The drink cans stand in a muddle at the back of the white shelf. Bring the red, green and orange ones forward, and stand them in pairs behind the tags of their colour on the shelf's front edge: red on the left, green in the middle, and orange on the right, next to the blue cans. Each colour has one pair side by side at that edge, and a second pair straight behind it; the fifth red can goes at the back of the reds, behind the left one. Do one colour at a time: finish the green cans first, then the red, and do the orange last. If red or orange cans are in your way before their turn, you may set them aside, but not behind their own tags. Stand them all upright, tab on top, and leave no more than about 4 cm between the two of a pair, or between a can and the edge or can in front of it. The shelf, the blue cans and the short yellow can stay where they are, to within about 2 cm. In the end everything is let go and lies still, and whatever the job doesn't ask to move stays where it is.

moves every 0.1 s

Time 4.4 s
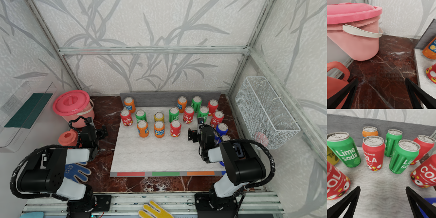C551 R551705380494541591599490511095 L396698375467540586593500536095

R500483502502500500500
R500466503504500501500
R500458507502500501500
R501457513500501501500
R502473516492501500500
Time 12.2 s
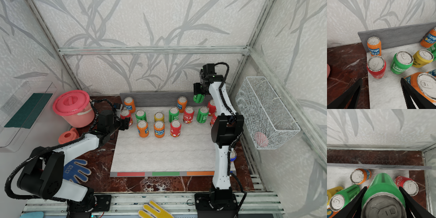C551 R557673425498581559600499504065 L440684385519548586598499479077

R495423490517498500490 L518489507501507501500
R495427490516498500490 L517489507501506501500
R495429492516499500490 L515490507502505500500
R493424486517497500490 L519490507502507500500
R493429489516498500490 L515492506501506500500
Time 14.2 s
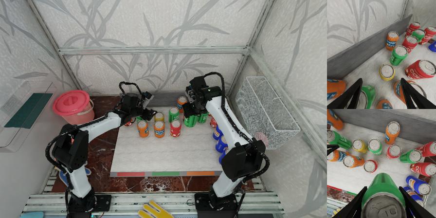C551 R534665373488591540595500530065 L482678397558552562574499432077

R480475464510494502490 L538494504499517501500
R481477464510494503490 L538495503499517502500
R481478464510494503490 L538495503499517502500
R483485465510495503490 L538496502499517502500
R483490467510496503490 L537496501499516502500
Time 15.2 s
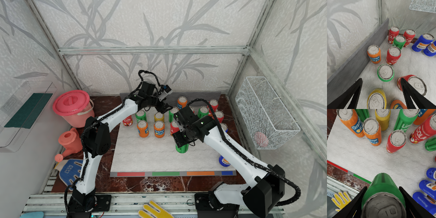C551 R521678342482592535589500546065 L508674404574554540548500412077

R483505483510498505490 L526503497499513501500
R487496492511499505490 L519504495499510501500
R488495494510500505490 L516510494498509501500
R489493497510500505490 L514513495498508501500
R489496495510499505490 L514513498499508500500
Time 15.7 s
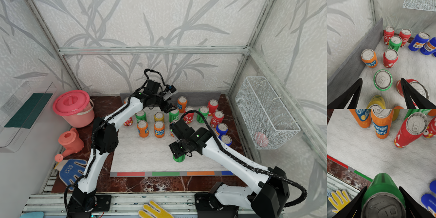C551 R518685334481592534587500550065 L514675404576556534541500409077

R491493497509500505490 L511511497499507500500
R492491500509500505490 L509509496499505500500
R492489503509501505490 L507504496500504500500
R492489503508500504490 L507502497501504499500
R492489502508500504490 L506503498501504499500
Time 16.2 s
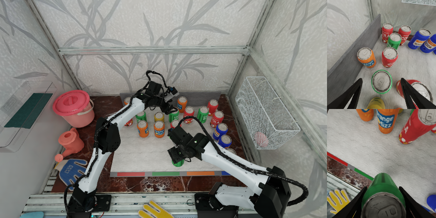C551 R516690330481592533586500551065 L515679404576557530538499407077

R493489503508500504490 L506504498500504499500
R493491502507500503490 L506505498500503499500
R494490503507500503490 L506506499500503499500
R493489503508500504490 L506505499501503499500
R494488505508500504490 L506505499501503499500
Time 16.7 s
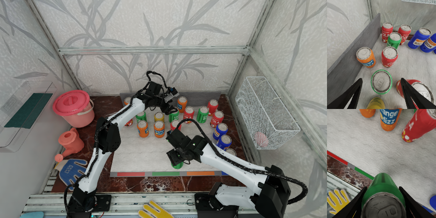C551 R515692328481593533586499552065 L515680404576557530537499407077

R495487506508500504490 L506504499501503499500
R495484508508501504490 L506504499500503499500
R495483508508501504490 L506504499500503499500
R496483507508500504490 L505503499
R496483507508500504490 L504498499
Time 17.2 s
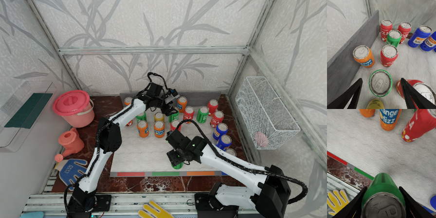C551 R515692328481592534586499551065 L516683404576558528536498407077

R496484507507500504490 L503493500
R496488506505500503490 L501492501
R497492504503500502490 L500495501
R497494503
R497495502
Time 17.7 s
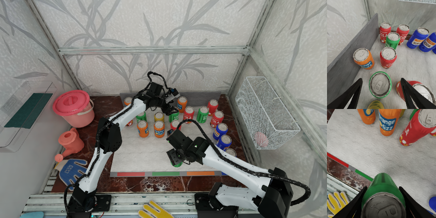C551 R515690330479590538586498551065 L517681404578557528535498406077

R497495502
R497496502
R498498501
hold
hold
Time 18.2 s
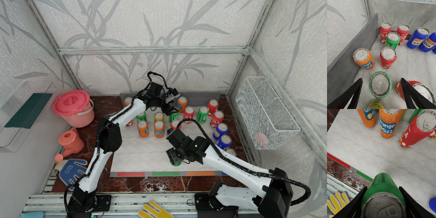C551 R514689330478589539586499551065 L517681404578557528535498406077

hold
R500510500
R499519502500500499490
R499531502
R501542500498500497490
R503543499498500496490
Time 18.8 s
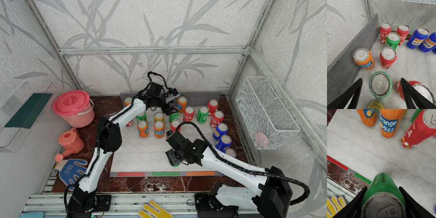C551 R513693331477589540586499551065 L517681404578557528535498406077

R502538500498500497490
R501529500
R501524501
R503520498
R507520495497500496490
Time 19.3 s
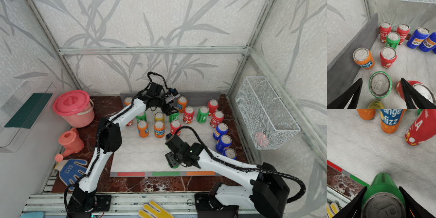C551 R513702331477589540586499551065 L517682404578557527535498406077

R508516493497500496516
R509513492496500496516
R509512492497500496513
R511513491496500495500
R511505490496500495500
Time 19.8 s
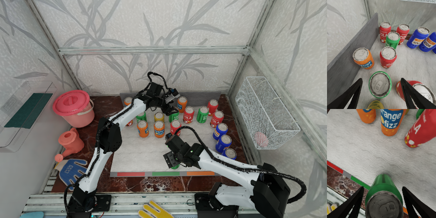C551 R512701332476588542586500551080 L517682404578557527535498406077

R511497490495500495500
R510479491496500496500
R510465492496500496500
R514460488495500495500
R520464483494500493500
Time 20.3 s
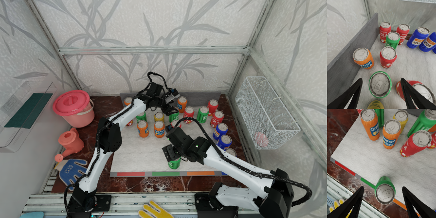C551 R509682334470583547586503551080 L517682404578557527535498406077

R525483478491500490500
R526499477489500487500
R523515479489500487500
R519521483489500488500
R515522486491500490500
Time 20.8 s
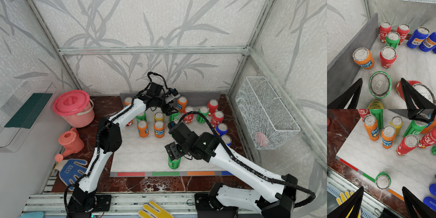C551 R513674331472585545586501551080 L517682404578557527535498406077

R513520489492500491500
R511518490493500492500
R511518490493500492500
R509517492494500493500
R507514494495500495500
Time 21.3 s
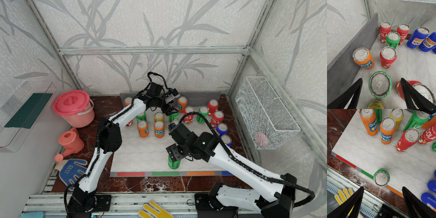C551 R515677329476588542586499551080 L517682404578557527535498406077

R505511496496500496500
R503507497497500498500
R501504499
hold
hold
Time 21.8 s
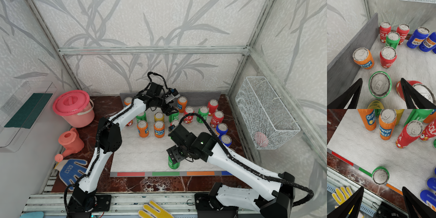C551 R516679328479590539586498551080 L517682404578557527535498406077

hold
hold
hold
hold
hold
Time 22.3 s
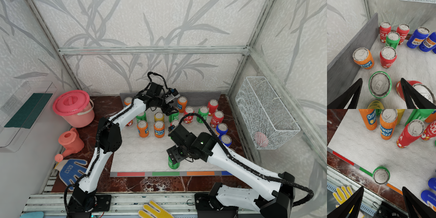C551 R516679328478590538586499552080 L517682404578557527535498406077

R502499505 L499514502500499503500
R504499509 L498529504499499506500
R508499515 L498542505499499506500
R510499520 L499554506499500506500
R511498523501497500500 L501562504498500507500
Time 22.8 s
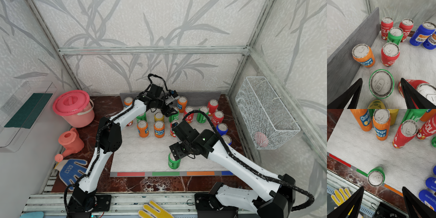C551 R520680333480590538587499548080 L516687405575559529536500407077

R510497524501495500500 L503562504497500507500
R508496524501494500500 L504553503498500505500
R507493525502493501500 L504544501499501504500
R507490527503493501500 L503532500499501503473
R507488528504494502500 L503526501499501502473
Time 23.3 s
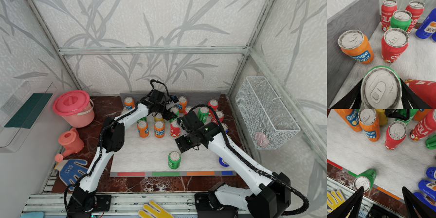C551 R527681341482592536587498549080 L516698405573562528536500407065

R506488528503494501500 L503521501500501502485
R507489528503494501500 L502518502500501502485
R505490525503494501500 L504503503503501498485
R504491521503494502500 L505488504506502495490
R503490519503494502500 L506474505509502492490
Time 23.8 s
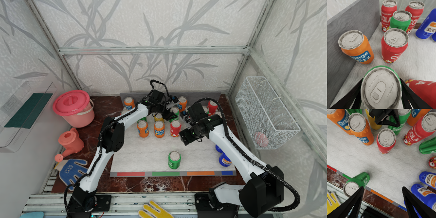C551 R532681350481592535586498551080 L516698405573562529536500407065

R501490516503495502500 L506469506509502492490
R501490517503496501500 L507455505510502490490
R501490517503496501500 L507441505511503488490
R503491519503497501500 L507426504512503485490
R502491514503497501500 L508427504512504486490
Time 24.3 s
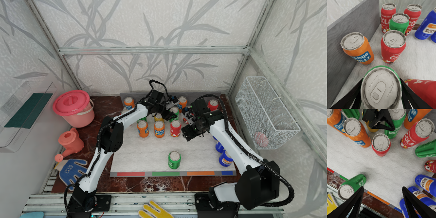C551 R534681355481592535585498552080 L516695404574560530536501407065

R500491511503497502500 L509427504512504486490
R500491513503497502500 L507422504512504485490
R503491517502497502500 L504416503511503485490
R502492515502497501500 L504420504511503485490
R499492510502497501500 L504425504511503486490
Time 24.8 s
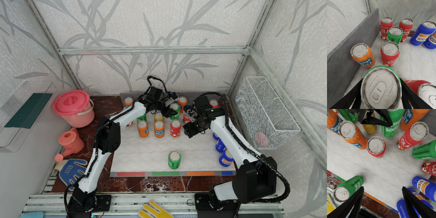C551 R536680359480592534585499553080 L516686404577556530536501407065

R499492510502497501500 L504418503512503486490
R499491509503497501500 L504427503511503487490
R500492510502498501500 L504428503511503487490
R502493511502498501500 L502419500511503486490
R501492511502498501500 L501423501511503486490
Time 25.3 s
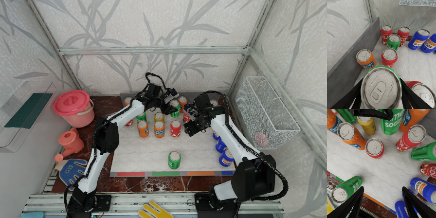C551 R537680360480592535584498554080 L516680404579553531536502407065

R500493508 L502428501511503487490
R500492510502497501500 L501419500512503486490
R499492509502498502500 L502426500511504487490
R502492513 L500416498512504486490
R501493510 L500422497512504486490
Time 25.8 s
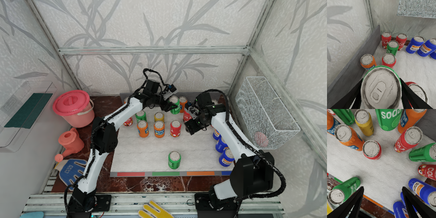C551 R539680363480592535584498554080 L515672404581549532536501407065

R500493510501497501500 L499424497512503487490
R502493512501497501500 L498419490511503488490
R501493510501497501500 L499428491510503489490
R504494512 L497421486510502490490
R501494508 L499427489510503490490
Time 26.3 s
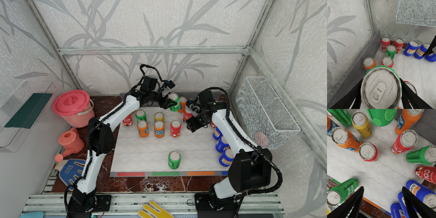C551 R541680367480592535584498554080 L513663402582547533536501407065

R503493512 L497420484510502490490
R501494508 L499427488510502490490
R505494514 L499438476508501495490
R508494518500497500500 L499448468506499499490
R511493525500497500500 L497456459504498503490
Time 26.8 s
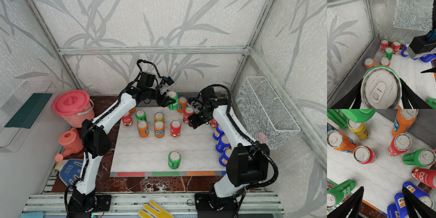C551 R544679372480592535584498554080 L511654396580549534538502407065

R512494525500496500500 L498463453502497505490
R511495523500496501500 L495469454503497503490
R511496522500496501500 L490475458503496501490
R510495523499496501500 L486480462503495498490
R511495523499496501500 L488478466504494495490
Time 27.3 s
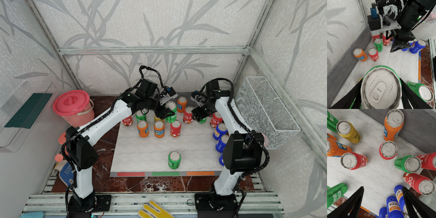C551 R550679382480592535584497555080 L508655374573561531539501408065

R511496523499496501500 L489476469506494493490
R511497521499496501500 L492472472508494491490
R511497521499496501500 L495469471509495490490
R510497521499495501500 L497469470508496490490
R511497521498496501500 L497470471508496490490
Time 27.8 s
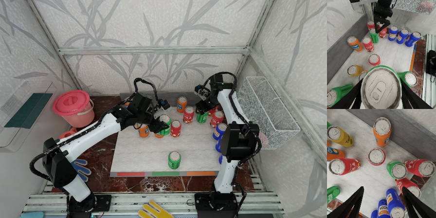C551 R556678393480592535583497556080 L500658358569564533544500410065

R511498520498496501500 L496472472507495490490
R510499519498496501500 L495475472507494491490
R510500517497496501500 L494476471506494491490
R509503516497496501500 L495476471506494491490
R509505516497496501500 L494477472505494491490
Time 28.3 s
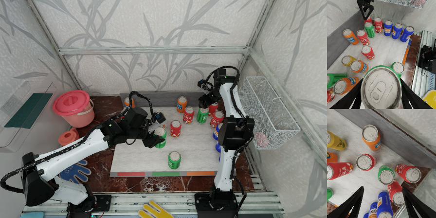C551 R561677402480592535582496557080 L495659342567565535547500412065

R507511510497497501500 L496480475505494491490
R504514506497497501500 L497483480504494492490
R501514502498497502500 L499485485504494493490
R499510501498497502500 L502483496504495493490
R498510501499498502500 L504487501504495493490
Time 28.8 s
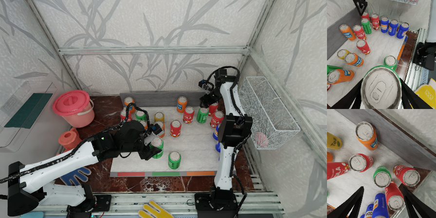C551 R564681405480592533581496559080 L491661330566566537549500413065

R498511501 L505490504503496494490
R498511501 L506492504503497494490
R498508501 L508489505504497493490
R498505502 L510487504505498493490
R498505501 L511485504505498492490
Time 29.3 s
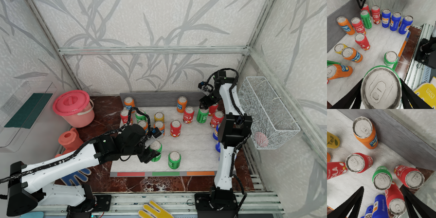C551 R564684405480593532581497559080 L490667328562569537551500414065

R498503501 L511483505505498492490
R498503501 L511483506505498492490
R498502501 L511482507505498491490
R498501500 L512480507505499491490
R498501500 L512479508505499491490
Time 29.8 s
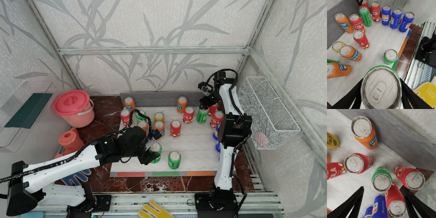C551 R564685406480593532581497559080 L489669328561570537552500414065

R498501500 L512476508506499491490
R498501499 L512476508506499491490
R498501499 L512476508506499491490
L511477507505499491490
L510480506504499492490
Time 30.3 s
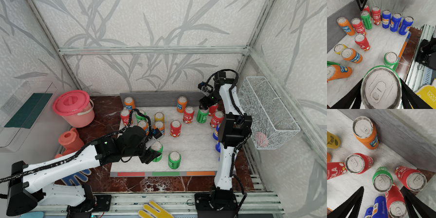C551 R564685406478592532580498560080 L491667329563567538552500415065

L507483505503499494490
L505487503503500496490
L503490502502500497490
L501495501
hold
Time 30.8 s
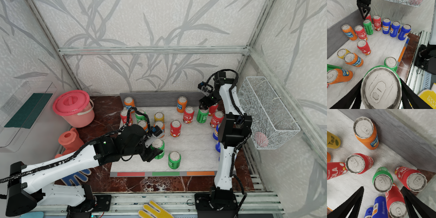C551 R563685406478592532580498560080 L492663330566563541553500415065

hold
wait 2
R500501501502500499500 L499510499
R500502502504500499500 L498518498
R500516502504500499500 L497532498
R500521504505500499500 L496548497
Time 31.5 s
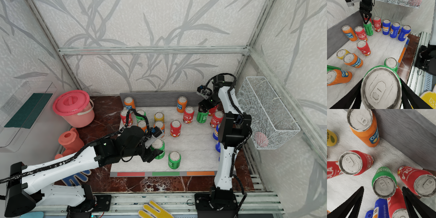C551 R563693404478593529580500560080 L492666330567561541553500415065

R500520506506500499500 L496554497499500501490
R500517510507500499500 L498551498
R501508511508500499500 L500547499
R501503511507500499500 L503545501
R501496509507500499470 L503547501
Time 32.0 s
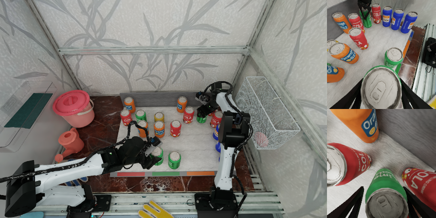C551 R563703405478593530580499560073 L491683329567562541553500415065

R500492507506500499470 L502550501
R500492504504500499483 L501544500
R500491504503500499485 L501537499
R499482506504499500485 L500529499
R498472509505499500485 L499526499
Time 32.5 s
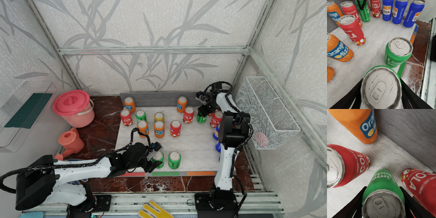C551 R563703405478592531580499560066 L492695329568561542552500415065

R498458509506499500490 L495526496498500503490
R498445511507499501490 L491528494496500506490
R499439509508499501490 L489525493496500507516
R498438504507499501490 L488524493496500507516
R497446499505499501490 L488524492496500507513
